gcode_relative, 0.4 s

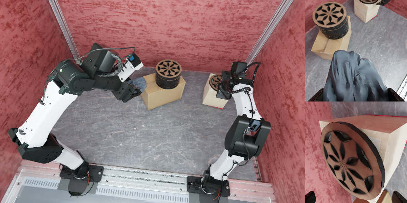R 475 -365 192, 63 -4 -77, -76 11 -64, 95. L 245 69 398, 46 -55 -69, -76 -65 1, 74. Camera -159 -31 904, 56 3 -83, 10 -99 3

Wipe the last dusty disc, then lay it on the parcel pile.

T1 G91 G1 X0.6 Y-0.3 Z-12.8 A-0.4 B-1.6 C0.1 S96.0
T2 G91 G1 X0.0 Y0.0 Z0.0 A0.0 B0.0 C0.0 S32.2
